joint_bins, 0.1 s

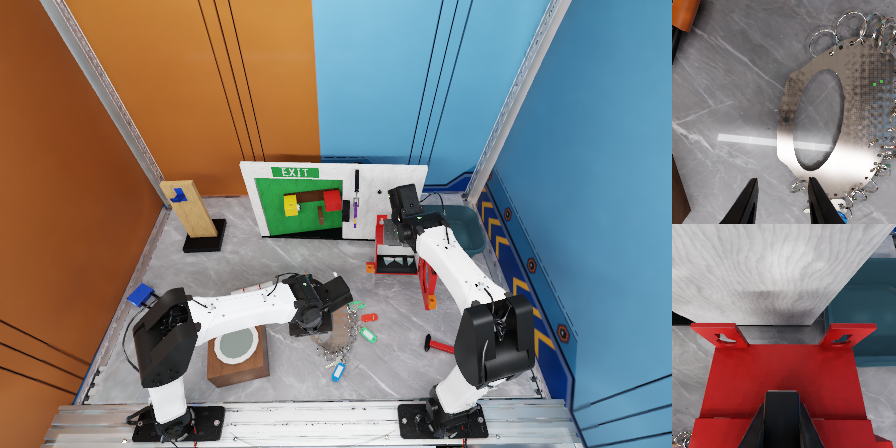R joints 13 92 80 -41 12 13, 419 -240 193, 59 -7 -80, -6 -100 4, 20. L joints -61 108 79 -56 -11 -67, 210 2 69, 21 2 -98, 11 -99 0, 37. Camera -123 -69 888, 64 0 -77, -1 -100 -1

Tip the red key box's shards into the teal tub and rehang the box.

128 126 129 136 128 126 0 128 128 128 128 128 128 98
